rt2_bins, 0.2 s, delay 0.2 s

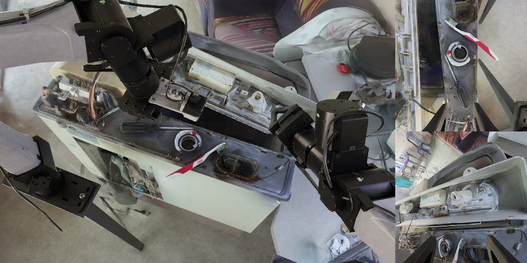R 269 -140 150, 67 41 -62, -10 -77 -63, 63. L 194 109 162, 8 -18 -98, -100 2 -9, 33. Camera -76 -77 705, 42 16 -89, 36 -93 0

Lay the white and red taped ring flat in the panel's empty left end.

0 130 132 134 134 124 129 77 126 121 113 129 129 121 165
